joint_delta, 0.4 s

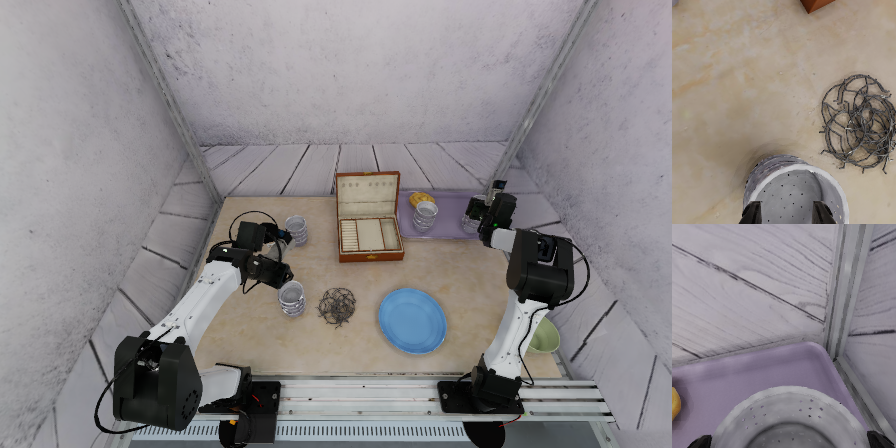R joints -15 121 75 28 -1 1, 576 -465 148, 91 -25 -32, -27 -96 0, 75. L joints -8 73 54 -46 21 14, 281 202 153, 34 -40 -85, -49 -85 21, 26. Camera -121 50 851, 65 1 -76, 0 -100 -1

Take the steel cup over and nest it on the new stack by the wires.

R503262222559371464489 L324679759427474450501
